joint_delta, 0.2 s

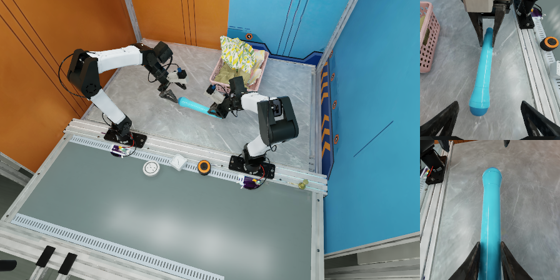R joints 30 72 34 -15 -38 -35, 200 -68 91, 10 77 -63, 99 -16 -5, 30. L joints -27 80 61 -53 38 61, 207 82 150, -8 -66 -75, -100 8 3, 91. Camera -461 -240 888, 52 14 -84, 26 -97 0

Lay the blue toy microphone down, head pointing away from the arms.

R436436455484483452470 L459431495423432471501
